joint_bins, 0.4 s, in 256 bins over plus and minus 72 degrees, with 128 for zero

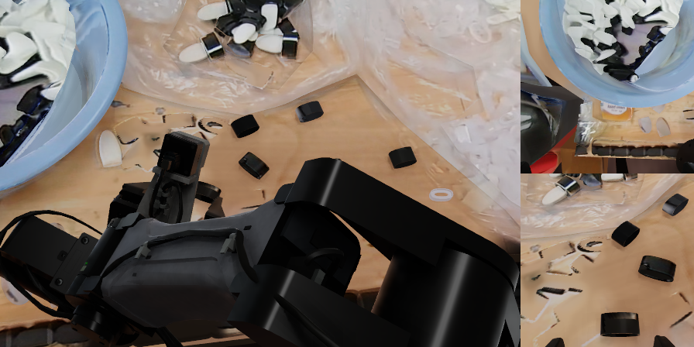R joints 59 118 67 -28 59 80, 310 16 42, 77 -36 -52, -44 -90 -2, 56. L joints 13 77 98 -85 6 11, 274 282 310, 44 2 -90, 3 -100 -1, 92. Camera 2 3 699, 45 -9 -89, -11 -99 4

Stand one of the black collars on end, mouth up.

127 132 126 136 128 125 156 128 128 128 128 128 128 255
